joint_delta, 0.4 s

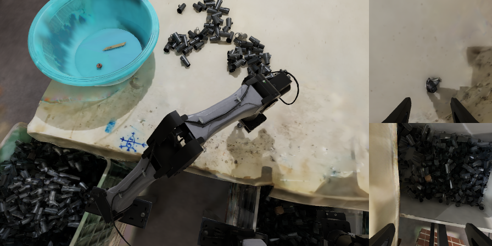R joints -73 84 43 -34 -1 7, 92 -451 26, 11 -22 -97, -98 -19 -7, 92. L joints -41 141 130 -70 2 -2, 383 -150 52, 9 -11 -99, -64 -77 2, 53. Camera 103 -8 700, 32 8 -94, 25 -97 0

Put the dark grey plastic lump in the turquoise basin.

R500500500500500500501 L495515499503489512501
